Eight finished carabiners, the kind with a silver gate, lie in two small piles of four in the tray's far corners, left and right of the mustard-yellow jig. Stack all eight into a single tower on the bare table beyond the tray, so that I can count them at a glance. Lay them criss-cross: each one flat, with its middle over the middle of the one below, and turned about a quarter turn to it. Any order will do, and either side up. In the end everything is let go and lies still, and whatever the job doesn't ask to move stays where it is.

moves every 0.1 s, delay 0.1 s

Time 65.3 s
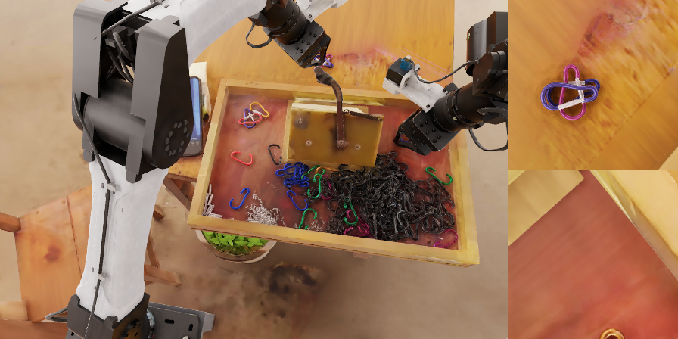C567 R558641327478594525574500568061 L514626362539589523558496418058

L430480444485479521495
L430483443485479522500
L439489449486481521500
L448493457487483520500
L460497470492488514500
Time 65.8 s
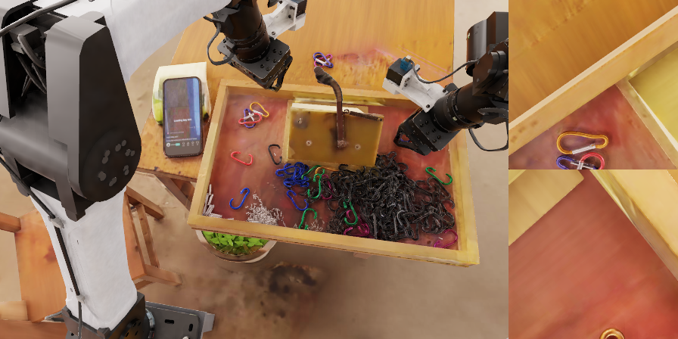C567 R558641327477594525574500568061 L493622343514598511574497432053

L469500479497494509500
L479500486499497505500
L489497494502498502500
L495499499502498501500
L495504499500498502500
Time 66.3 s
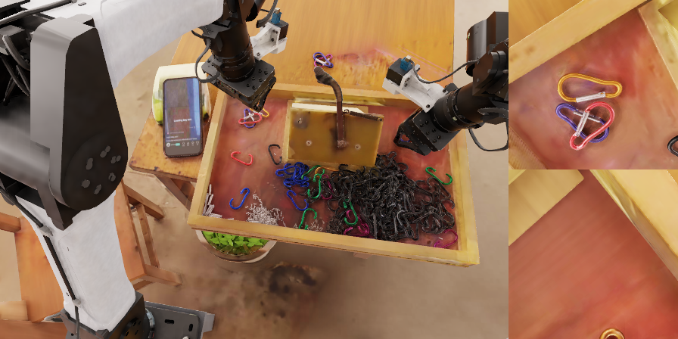C567 R558641327477594525574500568061 L486627336506600504577498437053

L495501498
L495499498
L494499497
L494499496
L494499496
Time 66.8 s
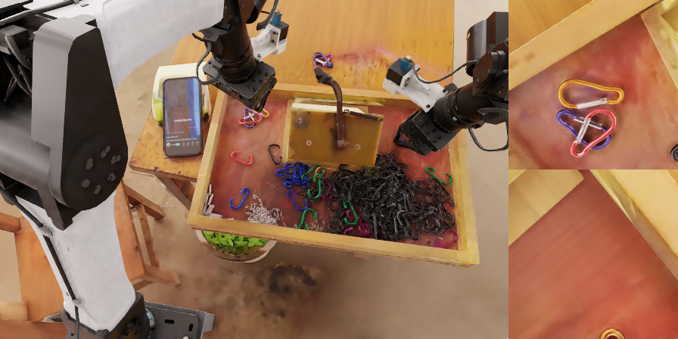C567 R558641327477594525574500568061 L486627337506600505577498437053

L494499496
L494499496
L494499496
L494499496
L494499496
L494499496
L494499497
L494499497
R500500500500500500495 L498495501507497496500
R500500500500500500495 L502492506515495491500
R500500500500500500494 L506492510520495486500
R500500500500500500494 L512486520525496482500
R500500500500500500494 L516486528528497480500
R499500500500500500494 L517490529528497480500
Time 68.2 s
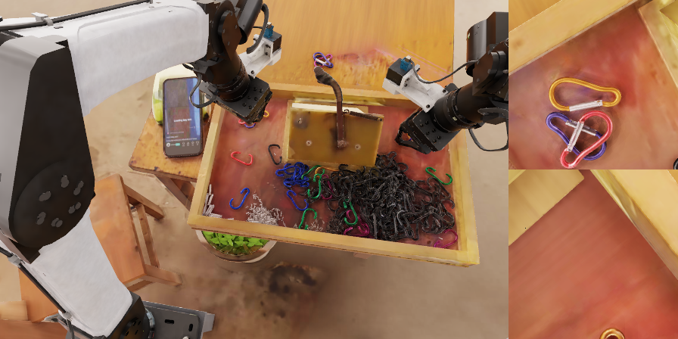C567 R558641327477594525574500568052 L486631335516597517579498439053

R500500500500500500494 L516493527525497482505
R500500500500500500494 L515492527522497484505
R500500500500500500494 L513498524516498488500
R500500500500500500495 L509506520511498492500
R500500500500500500495 L506504516508500496500
